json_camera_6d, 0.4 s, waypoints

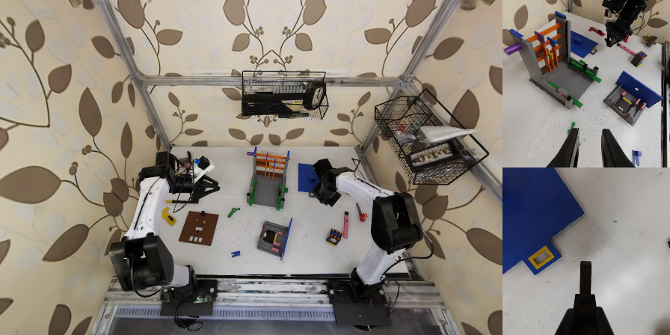R 324 146 936, 16 46 88, 71 57 -42, 15. L -130 67 756, 84 9 54, 37 62 -69, 22. Camera 889, -1 -63 -78
{"right": {"position": [0.324, 0.146, 0.936], "rotation": [0.689, -0.686, 0.234, 0.708, 0.567, -0.421], "gripper": 0.015}, "left": {"position": [-0.130, 0.067, 0.756], "rotation": [0.397, -0.778, -0.487, 0.374, 0.622, -0.688], "gripper": 0.022}}

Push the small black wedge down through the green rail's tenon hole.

{"right": {"position": [0.291, 0.147, 0.907], "rotation": [0.244, -0.924, 0.295, 0.953, 0.172, -0.250], "gripper": 0.000}, "left": {"position": [-0.012, 0.057, 0.786], "rotation": [0.567, -0.740, -0.360, 0.059, 0.473, -0.879], "gripper": 0.022}}
